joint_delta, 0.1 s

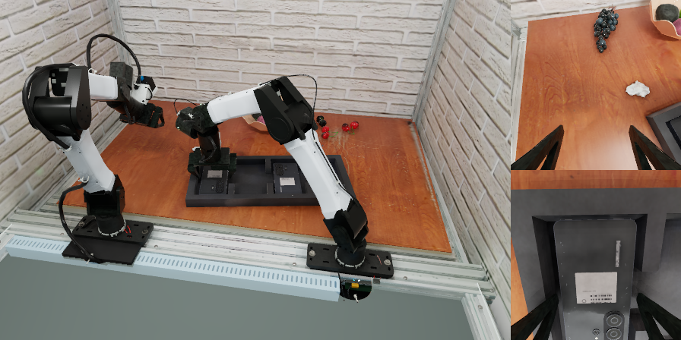R joints 62 129 102 -55 12 51, 252 93 34, 24 3 -97, 17 -99 2, 92. L joints 9 75 48 -21 14 15, 357 321 144, 68 -13 -72, -18 -98 0, 77. Camera -601 -174 701, 80 13 -59, 16 -99 0

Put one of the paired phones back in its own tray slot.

R500499496506501497501 L500500500500500500501
